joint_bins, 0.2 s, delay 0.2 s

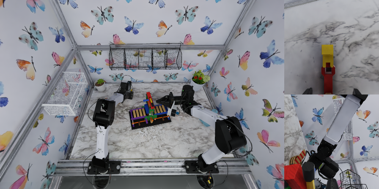R joints 17 94 59 24 -75 -91, 322 -36 268, -4 100 -4, 16 4 99, 0. L joints -13 129 92 -9 3 2, 565 174 47, 66 -19 -72, -28 -96 1, 47. Camera -117 68 881, 63 0 -78, -1 -100 0

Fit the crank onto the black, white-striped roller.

128 128 128 128 128 128 0 128 128 128 128 128 128 129
